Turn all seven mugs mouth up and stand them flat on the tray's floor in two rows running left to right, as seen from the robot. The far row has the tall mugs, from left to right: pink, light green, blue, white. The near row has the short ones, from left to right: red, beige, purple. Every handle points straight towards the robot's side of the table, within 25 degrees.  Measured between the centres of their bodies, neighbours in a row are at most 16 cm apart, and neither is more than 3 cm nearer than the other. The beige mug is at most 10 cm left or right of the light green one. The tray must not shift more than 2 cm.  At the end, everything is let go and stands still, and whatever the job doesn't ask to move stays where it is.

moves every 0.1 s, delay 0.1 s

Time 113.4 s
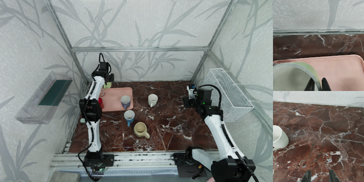C550 R586663368492562578600501509023 L443678427502576565600498499010

L500531505499500501491
L500535505498500501491
L499537505497500501491
L499540506496500501491
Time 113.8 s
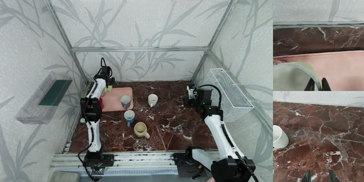C550 R586663368492562578600501509023 L443689427502578562600498499010

L499546506495500501491
L499548505495501501491
L499549503495500501491
L499540501495501502491
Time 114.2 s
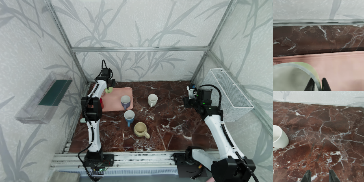C550 R586663368492562578600501509023 L444695427502579562600498499010

L500529502497501501491
L499521503
L500520503497501501491
L500520501496501502491
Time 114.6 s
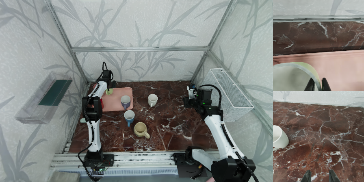C550 R586663368492562578600501509023 L444698428502579561600498499010

L500520500496501502491
L499517500497500501491
L498511500
L499504501499500501515
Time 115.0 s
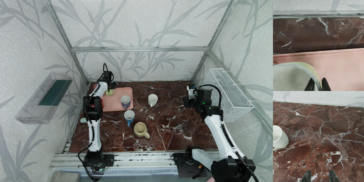C550 R586663368492562578600501509023 L444703428502581559600498499010

L499502501500500501515
L500489500500500501512
L500480495
L509476478497503500500
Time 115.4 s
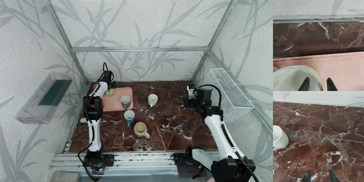C550 R586663368492562578600501509023 L443700430502578562600499498023

L517479461495505499500
L532490434494510499500
L547490420497515498500
L555492413500518497511
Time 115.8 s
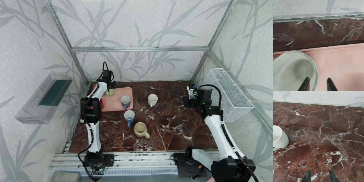C550 R586663368492562578600501509023 L449695416505580560600501492023

L557491418503519496511
L555492422504518496506
L553494422503517496500
L553497420502517496500
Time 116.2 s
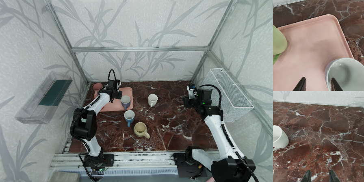C550 R586663368492562578600501509023 L465692393517577562597500474033

L551498419501517496500
L549500418500516496500
L546502418499514496500
L540505423498512497500
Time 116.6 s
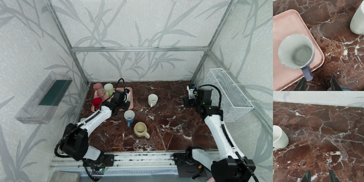C550 R586663368492562578600501509023 L483689368533572561588499453033

L533507430498510498500
L516509456497503499500
L501511477496498501500
L492512492495495501500
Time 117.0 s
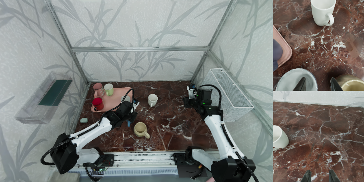C550 R586663368492562578600501509023 L497687348545569557579498439033

L489513494495495502500
L490513493495497502500
L490513493495497502500
L492511493495498502500
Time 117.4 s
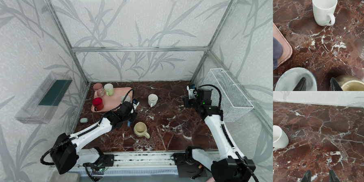C550 R586663368492562578600501509023 L496688348544569557581497441033

L493507495496498502500
L495504497
L497503498
L499502499
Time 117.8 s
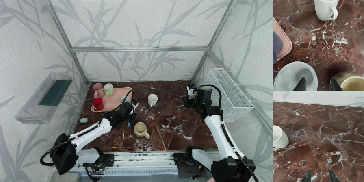C550 R586663368492562578600501509023 L495690347542572555582496443033

L500501499
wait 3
L502508504500500501500
L503516508499499503500
L504528510497498505500
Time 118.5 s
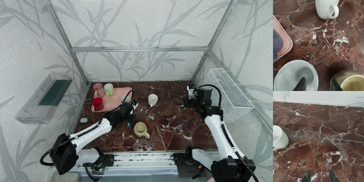C550 R586663368492562578600501509023 L494691347541573555582497443033

L505537511494498507500
L504537507493499507500
L503533503493499506500
L503519503496500503500
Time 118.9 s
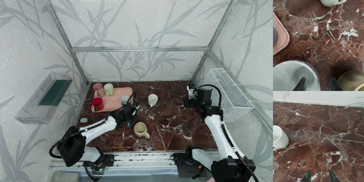C550 R586663368492562578600501509023 L495701348534580550583499444033

L503509503
L503503503
L503502503
L503502503
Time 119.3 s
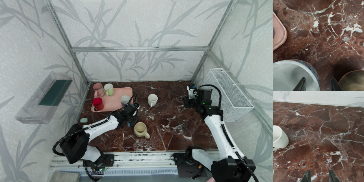C550 R586663368492562578600501509023 L494704348532582548583500445033

L503502503
L503502503
L503502502
L502500502500500499466
L502499501501500499466
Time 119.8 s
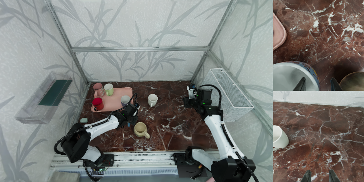C550 R586663368492562578600501509023 L495705349532582548583500445024

L502499501501500499486
L501501500500500500491
L505484504503500497491
L508467508505500495491
L508445507505500495491
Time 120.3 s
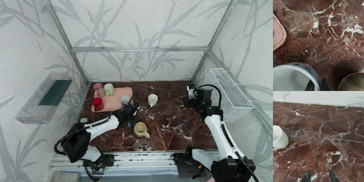C550 R586663368492562578600501509023 L495705349532582548583499445010

L507424507506500495491
L505411506506500495491
L500410502505500496491
L490423512504499498491
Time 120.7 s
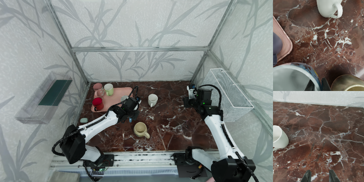C550 R586663368492562578600501509023 L498687352535579550583498444010

L480436523503499500491
L470450544503498501491
L469459559504499503491
L471464567505501503491
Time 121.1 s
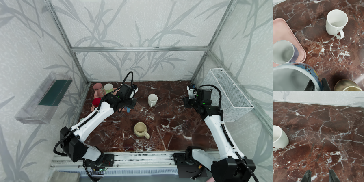C550 R586663368492562578600501509023 L492667363534576555586497450010

L474462568506503502491
L476468567508504500491
L476475566509504500491
L477495564507504500491
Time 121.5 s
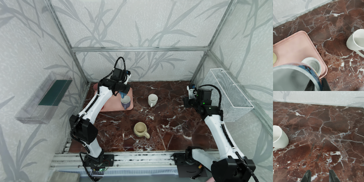C550 R586663368492562578600501509023 L481660388529576558589501454010

L478509564506504501491
L479517565505504500491
L479515567507504499491
L482506564509504498491
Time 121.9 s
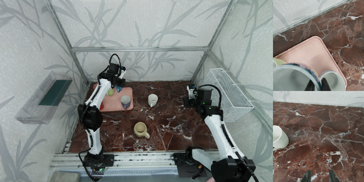C550 R586663368492562578600501509023 L470672411527578556590500456010

L485499558510504498491
L494487537510504499491
L502481518509505499491
L507478503507505499491
